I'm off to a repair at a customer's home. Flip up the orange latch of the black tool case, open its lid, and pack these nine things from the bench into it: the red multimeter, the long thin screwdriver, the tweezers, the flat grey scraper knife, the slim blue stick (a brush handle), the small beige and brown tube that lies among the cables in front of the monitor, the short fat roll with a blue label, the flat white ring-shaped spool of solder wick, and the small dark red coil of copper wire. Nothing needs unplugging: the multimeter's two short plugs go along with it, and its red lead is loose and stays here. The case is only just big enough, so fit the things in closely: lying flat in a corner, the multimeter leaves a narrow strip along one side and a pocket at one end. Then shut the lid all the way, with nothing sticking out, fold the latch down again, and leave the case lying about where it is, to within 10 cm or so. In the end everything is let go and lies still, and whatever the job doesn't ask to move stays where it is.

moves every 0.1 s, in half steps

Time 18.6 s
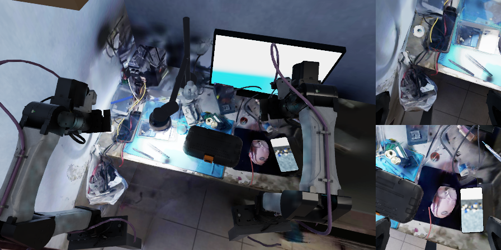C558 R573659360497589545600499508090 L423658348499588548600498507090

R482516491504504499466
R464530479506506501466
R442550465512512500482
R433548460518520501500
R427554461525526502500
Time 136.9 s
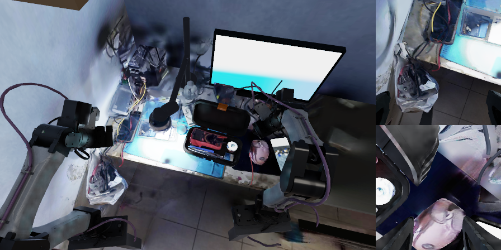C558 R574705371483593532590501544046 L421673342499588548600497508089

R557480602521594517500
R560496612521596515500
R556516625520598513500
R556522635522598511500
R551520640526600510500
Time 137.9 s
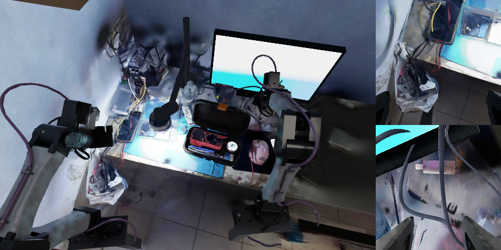C558 R587710406522585548579514440046 L421673342499588548600497508089

R521504557532606507500
R517506546529606505500
R517508532525606506500
R516510522523606506500
R514514514523606506500
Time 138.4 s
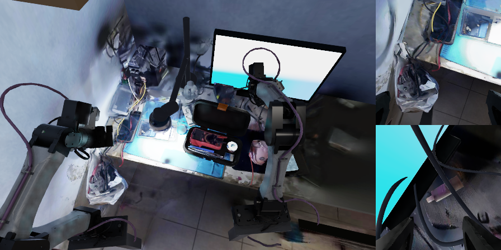C558 R586709417544580541531530410046 L421673342499588548600497508090

R513518506521604505500
R514528500517598503500
R515538496512592502500
R523560494506574499500
R528578496504560497500
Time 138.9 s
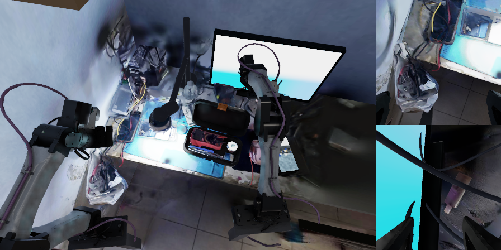C558 R587712423555579526481542411046 L421673342499588548600497508090

R531584491497538494500
R530580495497524492500
R530560499496514490500
R529544505500510490500
R522530509502508489500
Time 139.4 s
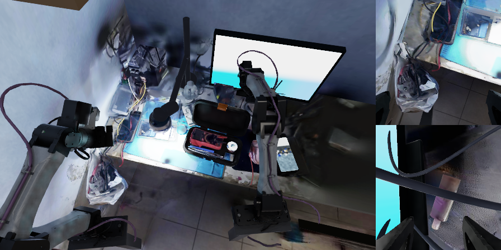C558 R589723422556581517471539413046 L421673342499588548600497508090

R517522507502506489500
R513520506500506490500
R513520504500506490500
R514522502500506490500
R514524496498504490500
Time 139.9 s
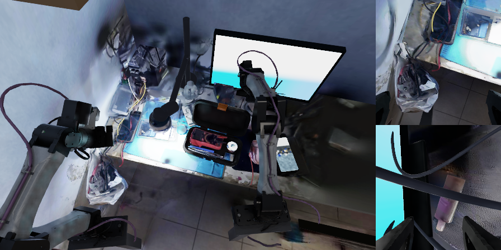C558 R590723424558580518471541414046 L421673342499588548600497508090

R512522496499504492500
R507518495497502494500
R505512495
R501508496
R500502498
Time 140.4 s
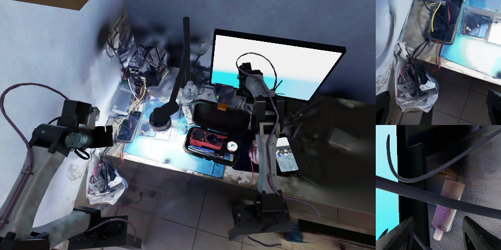C558 R591725423561578517471541414046 L421673342499588548600497508090

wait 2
R500512502
R503522504
R503528506
R505522505
R503516506
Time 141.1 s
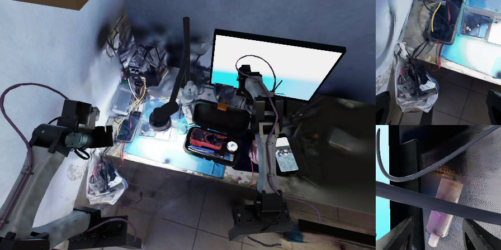C558 R592729424561578516471541414046 L421673342499588548600497508090

R503514508
R503514508
R503518508
R504516510
R503510508
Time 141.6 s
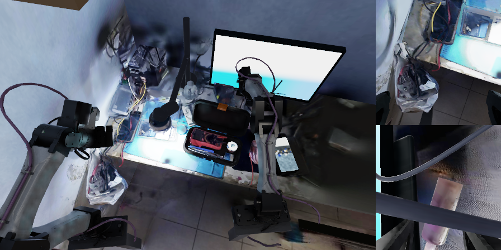C558 R592732424561578516470541414046 L421672342499588548600497508090

R501504508
R499500506
R499500506
R499500506
R499500506
R499500506
R499500504
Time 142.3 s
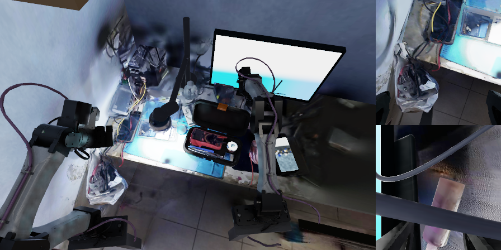C558 R592732425561578516471541414046 L421672342499588548600497508090

hold
hold
hold
R498506502502500502492
R498512502502500502492
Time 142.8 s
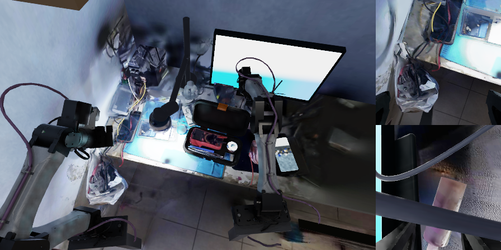C558 R593733425561578517471542414040 L421672342499588548600497508090

R498514500500500500490
R498514498500500500494
R497512496498500500495
R497512494
R497512494
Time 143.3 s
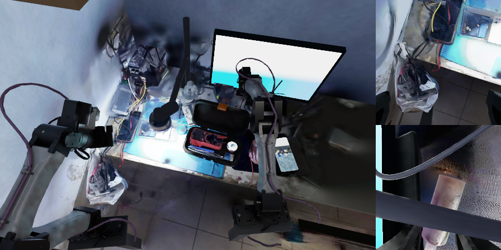C558 R593733426561577518471543414031 L421672342499588548600497508090

R497512494
R497512494
R497510494
R497510494498500500477
R499510494498500500477
R499510492496500501485
R497510492496500501485
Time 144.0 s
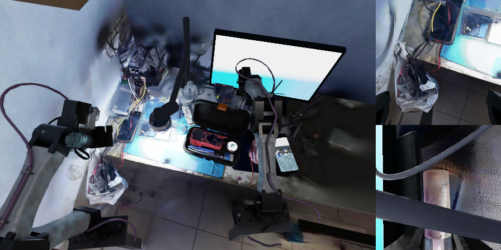C558 R593733426561577518471543415023 L421672342499588548600497508090

R497510492496500503485
R485488492
R472466492
R457460485496496503490
R449454482496494501490
R445452484500492500490
R458452489502494502490
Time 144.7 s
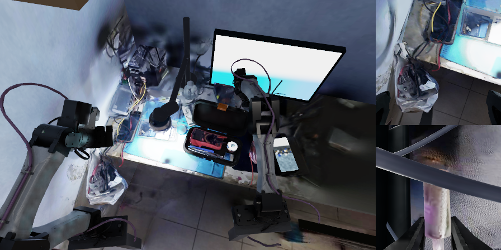C558 R587733423561577516473539412023 L421672342499588548600497508090

R464448492505496503490
R473446496509498503490
R473444498509496503490
R471442498509496503490
R472440504511496502490
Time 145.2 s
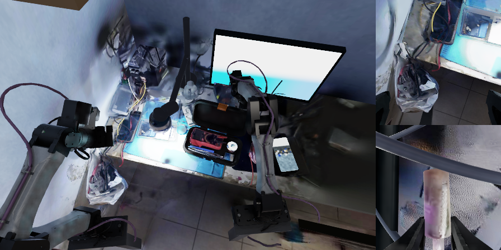C558 R583733420560578515475537410023 L421672342499588548600497508090

R473438506512496502490
R473436506512496502490
R475436510514498502490
R482436515514498502490
R488436516514500500490
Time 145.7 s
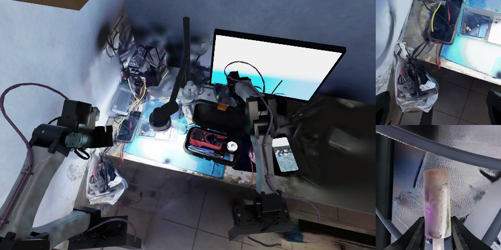C558 R580733418560579516477536410023 L421672342499588548600497508090

R490436516514500500490
R490436516514500500490
R492436515514500500490
R495436517514500500490
R499444516514502500490
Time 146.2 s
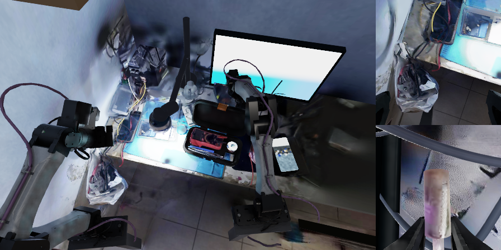C558 R579729419559579518477538410023 L421672342499588548600497508090

R502462514510502498490
R503484508
R505500503
R506504499
R504504499
R504504499
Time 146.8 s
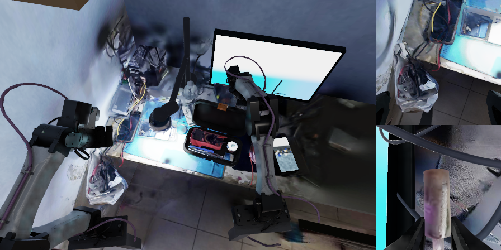C558 R579725420559578521476541412023 L421672342499588548600497508090

R504504499
R502504500
R502506500
R502506500
R500506500
R500506500
R503474493498492500490
R506440487498484500490
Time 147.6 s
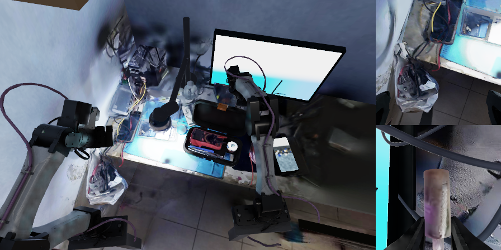C558 R579724420560578520477541411023 L421672342499588548600497508090

R512428484494464499490
R512416488494446499490
R518426497492428501490
R519442505490414502490
R515458506488404502490
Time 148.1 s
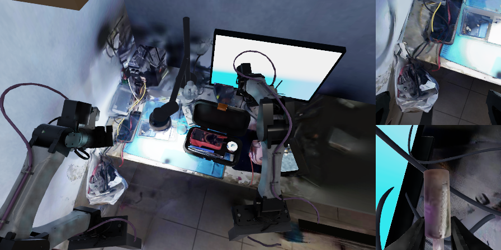C558 R584712413552579531508532406023 L421672342499588548600497508090

R507462507488398502490
R496462499490394502490
R490460489494392501490
R480466461494390499490
R472472442496390499490
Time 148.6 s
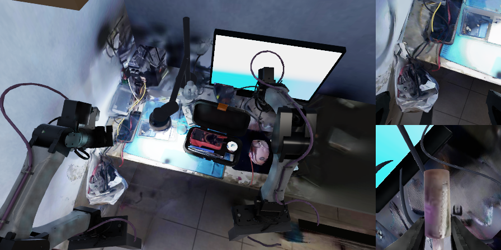C558 R588708405529585544558521421023 L421672342499588548600497508090

R462480417497390496490
R456484404499390496490
R453488394499388496490
R452488392501388496490
R450492388499388496490
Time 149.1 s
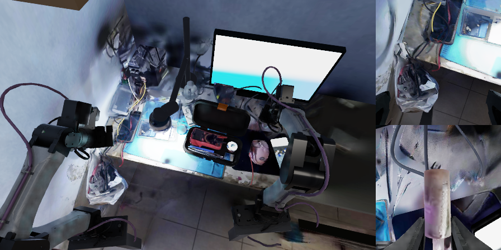C558 R586707381505588546593513465023 L421672342499588548600497508090

R446500379497388496490
R431506387496388499490
R420510391496388501490
R399514411499388506490
R384518421502390510490
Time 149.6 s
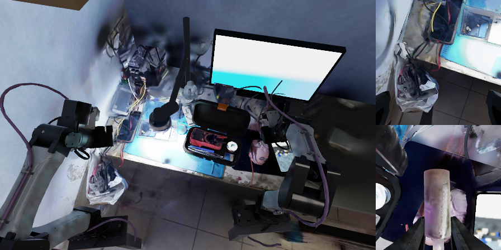C558 R577708361484592536597508524023 L421672342499588548600497508090

R369518438504390514490
R354518450505392517490
R350516459507394519490
R352518461505398521490
R357530464501410522490
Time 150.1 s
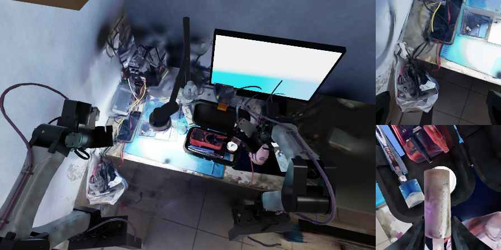C558 R553712354464592518562509578023 L421672342499588548600497508090

R363536469500422522490
R386536482501448520490
R408536494503468520490
R433526501505484519490
R447522500501492518490
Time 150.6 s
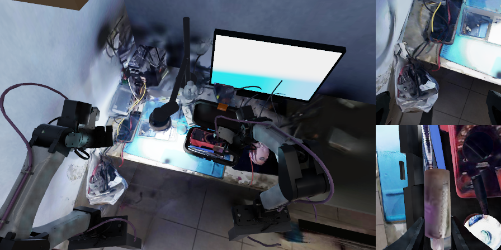C558 R537719351459591506537510592023 L421672342499588548600497508090

R461512498499496518490
R469506497499498516490
R474502492497498517490
R476502488495498517490
R477502485495496517490
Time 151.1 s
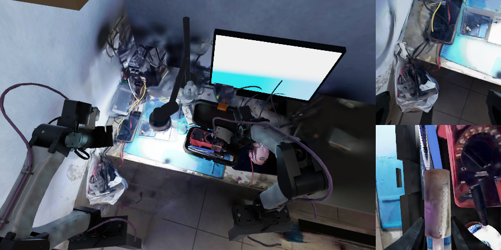C558 R535720352458590508537509593023 L421672342499588548600497508090

R477502485494496515490
R480502487494496515490
R483498493496498513490
R487498494497498509490
R491498497
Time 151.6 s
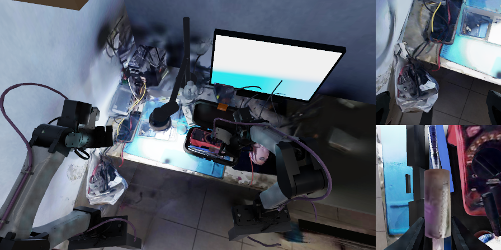C558 R532720351452588505535513593023 L421672342499588548600497508090

hold
hold
hold
hold
R502518500
R502534500
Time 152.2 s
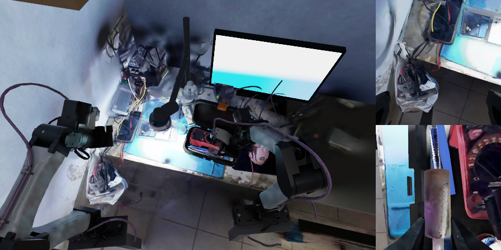C558 R532721351452587505535514593023 L421672342499588548600497508090

R502532500
R503526504
R500518510
R501516506
R504514501
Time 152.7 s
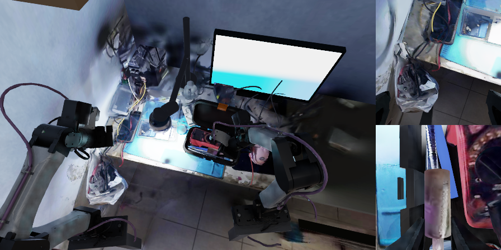C558 R531725352450587506534513593023 L421672342499588548600497508090

R507510495499500496514
R507510493497500496508
R507508493497500496505
R508506497
R506504497
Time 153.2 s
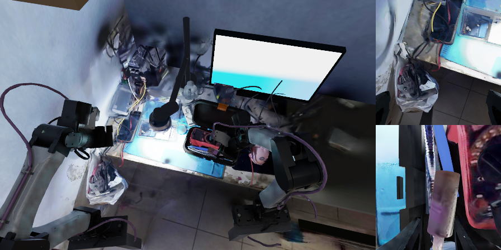C558 R531726351450587506534514593030 L421672342499588548600497508090

R506504497
R506504497
R508496497
R508486499
R510468498
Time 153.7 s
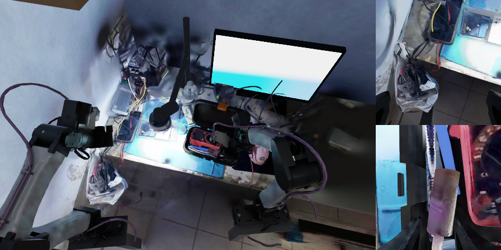C558 R532726350452587504535515593030 L421672342499588548600497508090

R512450500
R509450507
R504458512508500501500
R502474512506498501500
R500480512506500501500
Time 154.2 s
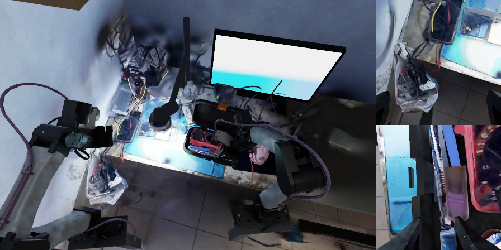C558 R534723349452588502535517592030 L421672342499588548600497508090

R501480516508500501500
R499478518508500501500
R499480516508500501500
R500484512508500501500
R501494506
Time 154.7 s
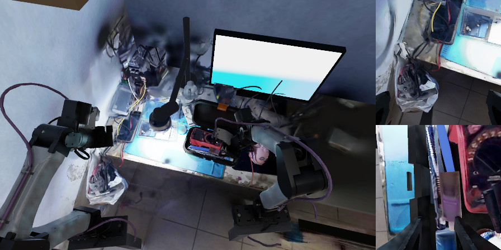C558 R533720351452588505535514593030 L421672342499588548600497508090

hold
hold
hold
R508466501500504500500
R516430499500508500500
R512410510504530501500
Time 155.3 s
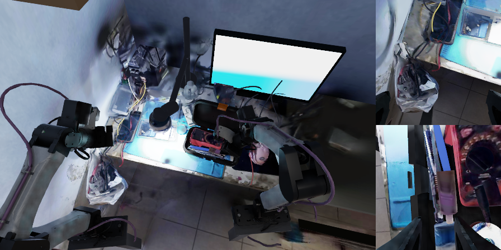C558 R535714352452587509538511592030 L421672342499588548600497508090

R501410516507550503500
R492434513503570504500
R487452520501582506500
R486460529501590506500
R490464538503596508500
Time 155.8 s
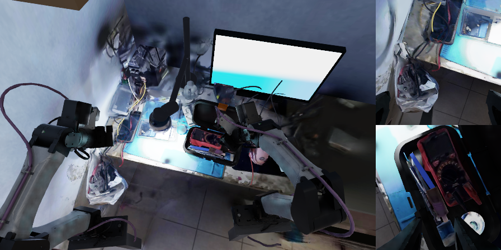C558 R533699355459585532569506572030 L421672342499588548600497508090

R493464544507600505526
R496458549511604504526
R499448555515606504514
R498436563521608503500
R504440562518606501500
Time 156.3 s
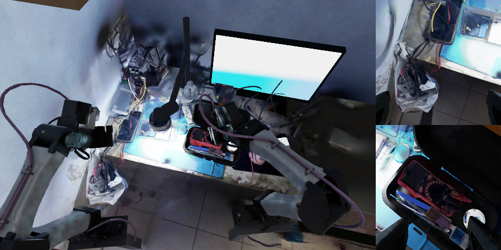C558 R528691361483583553596503527055 L421672342499588548600497508090

R511450555516604497500
R522456561515598496500
R527460569515592496500
R536472571514570496500
R539482569512550496500
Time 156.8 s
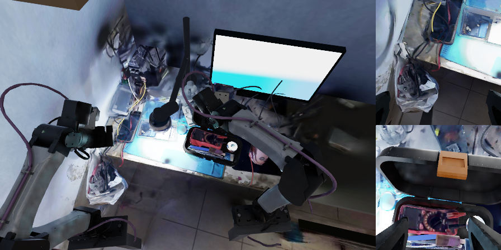C558 R528683373512580559598501479055 L421672342499588548600497508090

R537492553507532495500
R529494544505520495500
R513496528506512497500
R507498517506508497500
R504498512506506497500
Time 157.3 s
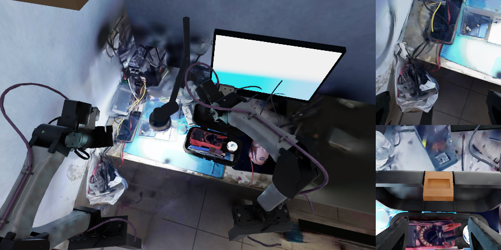C558 R532683378518579558595500470055 L421672342499588548600497508090

R502498512506506497500
R502498512506506497500
R502498512506506497500
R502498512506506497500
R500496510
R499496506
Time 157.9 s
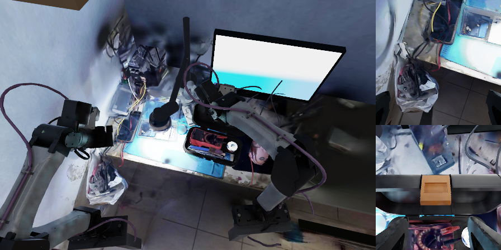C558 R533683379521578559595499468055 L421672342499588548600497508090

R497496505
R496498503
hold
hold
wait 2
R501512508
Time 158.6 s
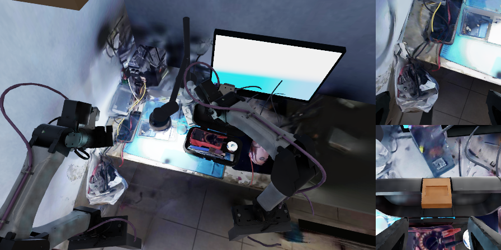C558 R533682380521577560594500467055 L421672342499588548600497508090

R503524516
R502522514
R506528513
R507534509
R509538509493496497500
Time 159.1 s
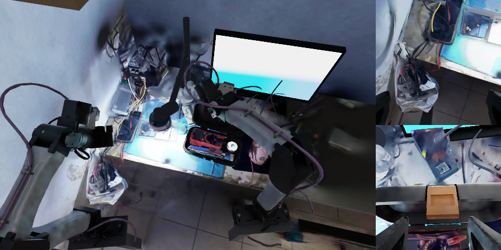C558 R532684384521576562594502466055 L421672342499588548600497508090

R509536503493496497500
R507534503493496497500
R504532501494494499500
R505534503494496499500
R506538501492496499500
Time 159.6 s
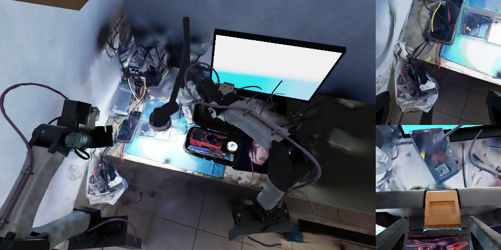C558 R533687386522575562594502465055 L421672342499588548600497508090

R504536501491496497500
R504532497491494497500
R503528493492494499500
R505524491492494499500
R505522491492496499500
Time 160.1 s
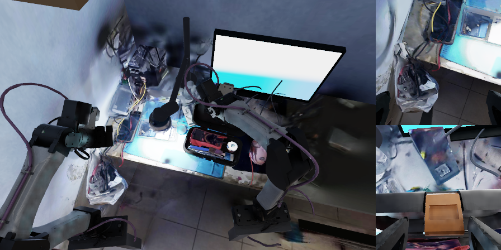C558 R533688387522576562594501466056 L421672342499588548600497508090

R504520489492496499500
R502520489492496499500
R503518491494496499500
R503512493
R501506496
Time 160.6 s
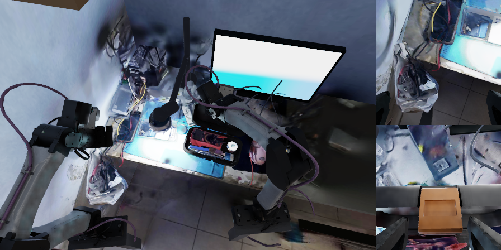C558 R534691386521578559595499467056 L421672342499588548600497508090

hold
R498496500
R500494502
R500494500
R500496500
R500496500
R500496500
R500496500
R500496500
R500496500500500500495
R500496500500500500495
R500496500500500500495
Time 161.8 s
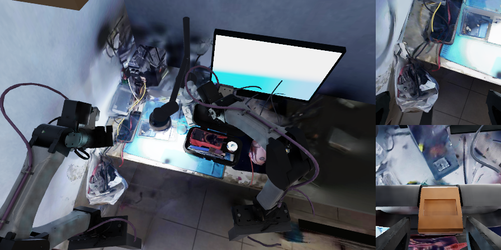C558 R534692386521578559595499468051 L421672342499588548600497508090

R500496500500500500495
R500496500500500500495
R500496500500500500495
R500496500500500500495
R500496500500500500495
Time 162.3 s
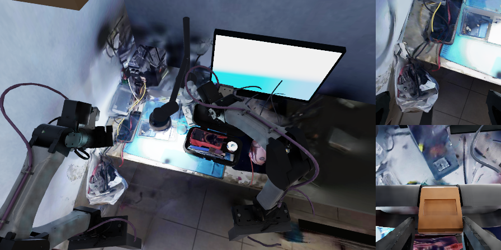C558 R534692386521578559595499468042 L421672342499588548600497508090

R500496500500500500495
R500496500502500500495
R498496502502500502495
R496494503502500502495
R496494503502500502495
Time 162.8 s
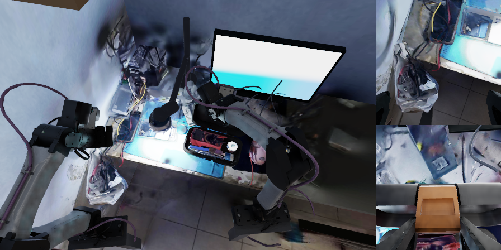C558 R534692385521578559595498468038 L421672342499588548600497508090

R496494503502500502495
R492490485502500502508
R484484464
R475478431
R467474404
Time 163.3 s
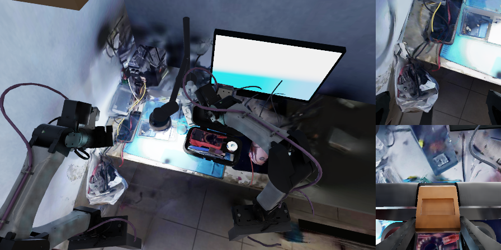C558 R532689380521578559595498469038 L421672342499588548600497508090

R463490384504502501500
R464506378506506501500
R467534382512506498500
R468554390516508497500
R470570403520508497500
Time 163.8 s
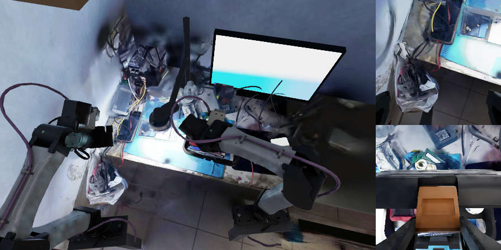C558 R524692357521574564595498470038 L421672342499588548600497508090

R474582415518508497500
R477592429516508497500
R478596439518508497500
R483592456512508498500
R489590467508506501500
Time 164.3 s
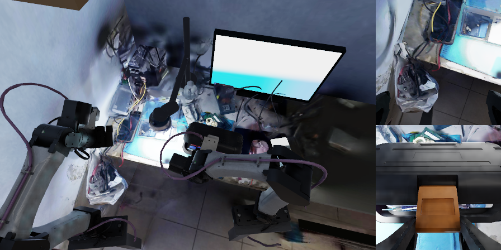C558 R520706342524566571595498469038 L421672342499588548600497508090

R491582481504506501500
R492580485504504501500
R495574493504504501500
R497570496504504501500
R500562502504504501500
